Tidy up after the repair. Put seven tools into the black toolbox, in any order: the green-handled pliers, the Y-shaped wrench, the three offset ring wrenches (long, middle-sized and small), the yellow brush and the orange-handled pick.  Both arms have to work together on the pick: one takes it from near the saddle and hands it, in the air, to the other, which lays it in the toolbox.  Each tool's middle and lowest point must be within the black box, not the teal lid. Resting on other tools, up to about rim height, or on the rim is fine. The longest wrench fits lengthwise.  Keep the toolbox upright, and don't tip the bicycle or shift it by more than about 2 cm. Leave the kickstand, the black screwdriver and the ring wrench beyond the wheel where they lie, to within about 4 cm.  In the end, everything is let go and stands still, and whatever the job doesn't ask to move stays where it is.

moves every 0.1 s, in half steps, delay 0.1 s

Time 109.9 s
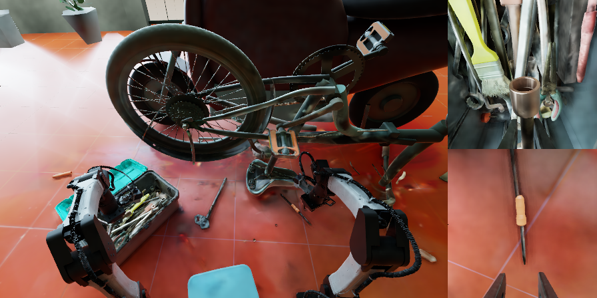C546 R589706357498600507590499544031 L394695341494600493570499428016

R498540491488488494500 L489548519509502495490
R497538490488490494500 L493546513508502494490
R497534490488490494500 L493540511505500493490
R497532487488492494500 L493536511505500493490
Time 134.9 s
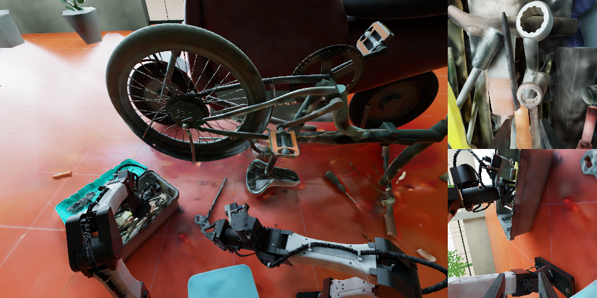C546 R483672321417546530544589486032 L414709356508599510578500437029

hold
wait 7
L498472501
L496446501503498498500
L484414492505500496500
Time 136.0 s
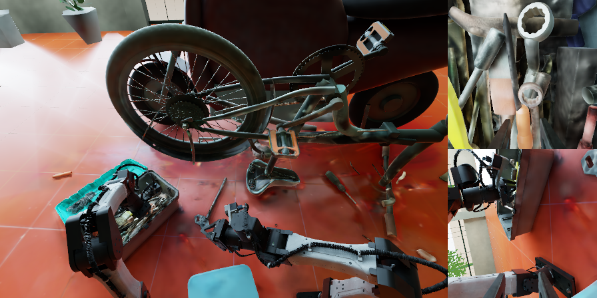C546 R483672321416546530544589486032 L413707358508599512578502437029

L474394474503500495500
L464390455505500491500
L455388444507498487500
L456396438507500487500
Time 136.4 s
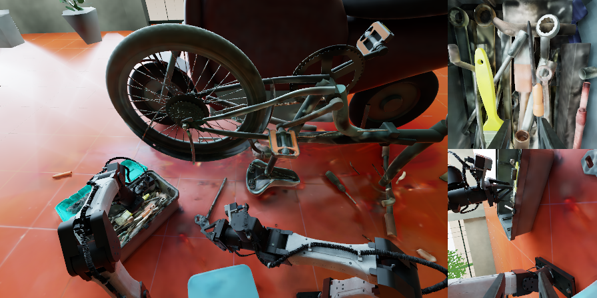C546 R483672321416546530544589486032 L406694357508598516578504438029

L463406440508504484500
L468412441508506484500
L471412441509506483500
L473414444510506484500
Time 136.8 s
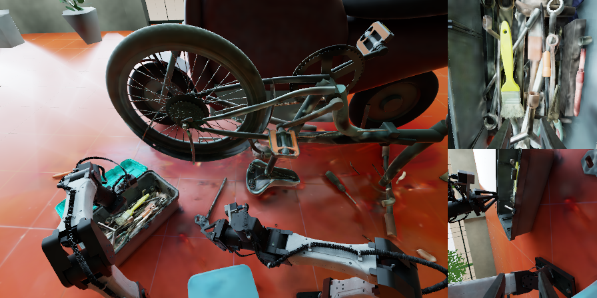C546 R483672321416546530544589486032 L396684351512597520579503439029

L480420447510506484500
L499442457507506487500
L515462468503506488500
L525476477501504489500
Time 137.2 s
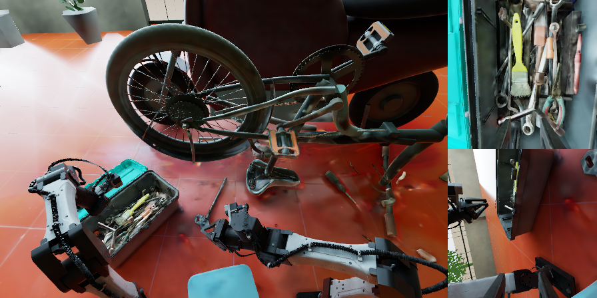C546 R483672321416546530544589486032 L390676347515596523578503438029

L523478481503502490500
L519478485502500493500
L519478485502500493500
L516478488503500495500
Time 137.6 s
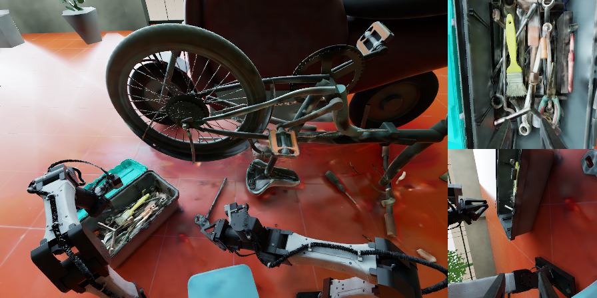C546 R483672321416546530544589486032 L392676346518596522577500437029

L510480490
L503484495
L499494498
hold
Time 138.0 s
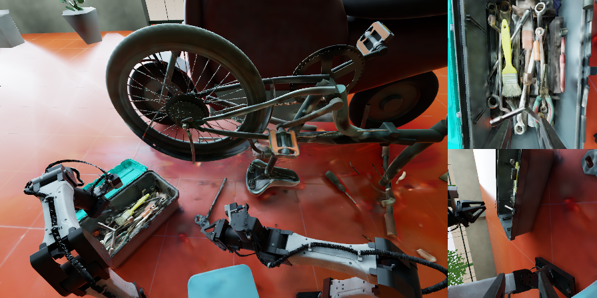C546 R483672321416546530544589486032 L393673345519595524577501437029

L497504500
L497504500
L497504500
L498504501
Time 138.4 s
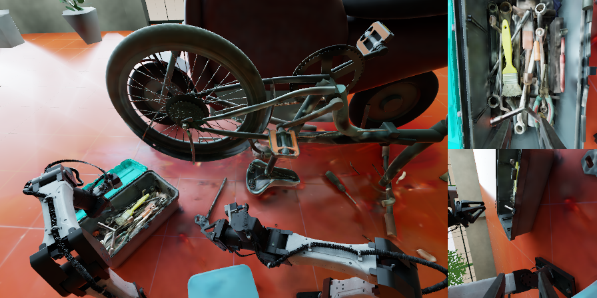C546 R483672321416546530544589486032 L393673345519595524577501437029

L498504501
L498504501
L498504501
L498504501
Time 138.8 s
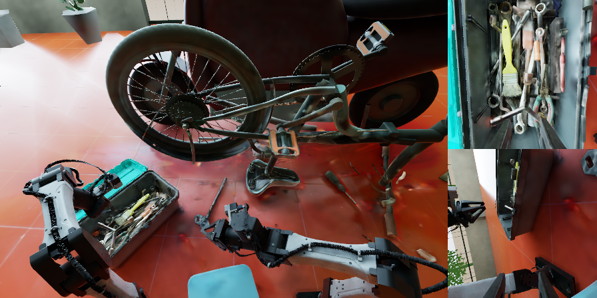C546 R483672321416546530544589486032 L393673345519595524577501437029

hold
L498504501
hold
hold
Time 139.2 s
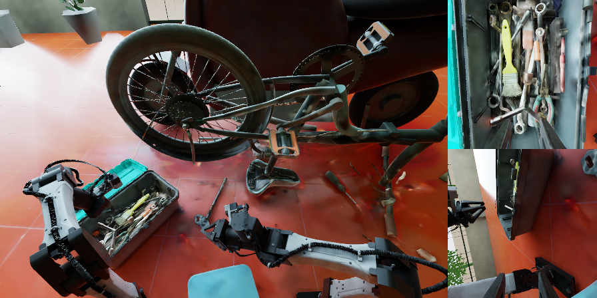C546 R483672321416546530544589486032 L393673345519595524577501437029

hold
hold
hold
hold
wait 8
done
